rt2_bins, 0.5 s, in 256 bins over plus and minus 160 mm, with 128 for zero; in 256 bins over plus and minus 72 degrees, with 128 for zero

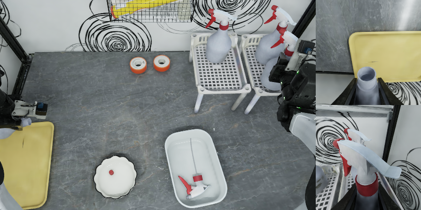R 521 -419 245, 97 -20 -14, -21 -98 -1, 34. L 360 436 123, -1 1 -100, -100 -9 1, 37. Camera 6 1 845, 50 -1 -87, -2 -100 0

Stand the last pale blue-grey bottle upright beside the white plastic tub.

0 128 128 120 128 129 128 176 129 129 128 128 128 128 171
